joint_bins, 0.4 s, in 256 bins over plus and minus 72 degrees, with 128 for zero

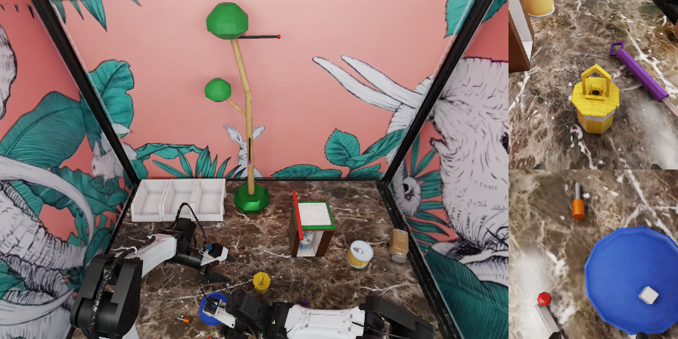R joints 69 102 53 0 -3 -4, 152 114 58, 19 64 -74, 96 -28 0, 43. L joints -8 105 61 -44 66 89, 283 104 104, -13 -90 -41, -99 14 0, 59. Camera -48 15 882, 70 1 -71, 0 -100 -1

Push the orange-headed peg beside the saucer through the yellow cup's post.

133 148 137 141 131 130 121 128 128 128 128 128 128 165
